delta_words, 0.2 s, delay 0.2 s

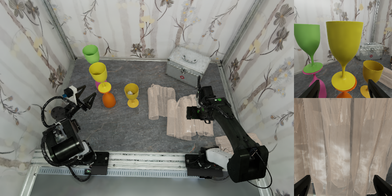R 280 824 395, -6 97 24, 100 6 -1, 93. L -288 714 483, 60 -11 79, 79 -2 -61, 74. Camera 951, 1 85 53, 100 -1 0

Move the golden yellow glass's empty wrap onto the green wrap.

R up 38 near 9 tipaway 4 cw 1 tipright 2 open 1 L right 0 close 1
